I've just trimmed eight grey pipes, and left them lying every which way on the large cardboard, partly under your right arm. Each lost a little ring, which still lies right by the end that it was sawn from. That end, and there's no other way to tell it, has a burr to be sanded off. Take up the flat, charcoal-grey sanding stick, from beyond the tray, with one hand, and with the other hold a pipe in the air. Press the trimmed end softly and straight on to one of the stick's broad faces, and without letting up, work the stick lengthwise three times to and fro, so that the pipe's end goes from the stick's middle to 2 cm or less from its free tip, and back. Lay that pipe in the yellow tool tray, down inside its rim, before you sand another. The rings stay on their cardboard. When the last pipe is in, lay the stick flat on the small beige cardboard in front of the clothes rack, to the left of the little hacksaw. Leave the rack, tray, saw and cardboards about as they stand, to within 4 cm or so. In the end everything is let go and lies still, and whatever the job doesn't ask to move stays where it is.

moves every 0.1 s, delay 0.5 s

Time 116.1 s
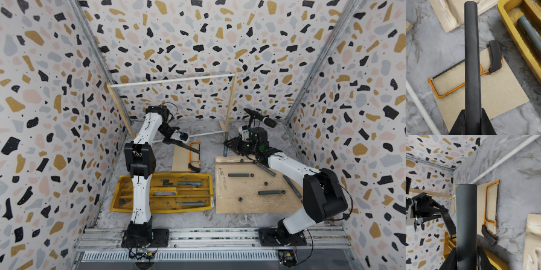C550 R533677380424544547556581514018 L472688386553584491461515409014

R481528459493474483490 L500498502
R482527459494474483490 L500498501
R484527460496475482490 L501499501
R487527461497476482490
R488527462498477482490
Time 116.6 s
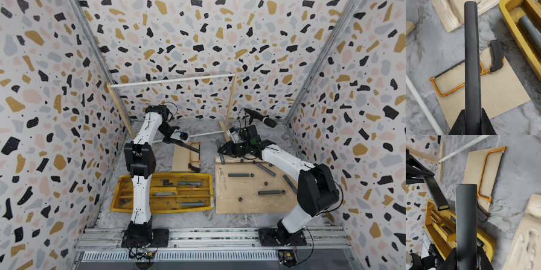C550 R525682370425563520566569531018 L472688386553584492461516409014

R488527463499477482490
R488527463500477482490
R489526464501477483490
R490526464502477483490
R491525466503478484490
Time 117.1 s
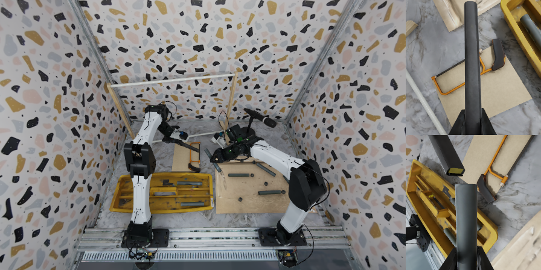C550 R515686360434575501563555555018 L471687387553584493461517410014

R490525466504478484490
R490525467505478484490
R490524468506478485490
R491524468506478486490
R492524469507478487490
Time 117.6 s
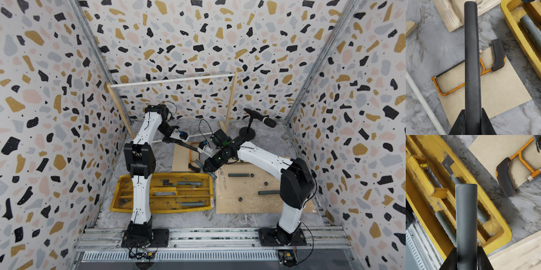C550 R506689349448585492551539577018 L472687387554584493461517409014

R492524470508478487490
R491524471509479488490
R490524471509479489490
R490525473510479491490
R489526475510479492490
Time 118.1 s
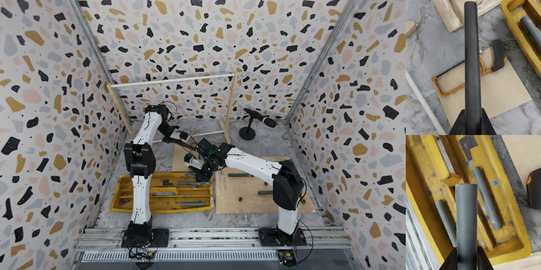C550 R498693340460591491532523592018 L472687387554584493461517409014

R493537482507485493490
R499550488504490493490
R506552493500495493490
R510554494498498492490
R508549496497499494490
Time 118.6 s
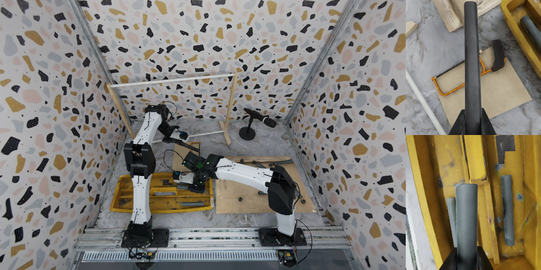C550 R489696329468595498502503600018 L472687387554584493461517409014

R508543495497500495490
R509539494496500494490
R510531493496500494514
R510524493496500494510
R512522492495500493509
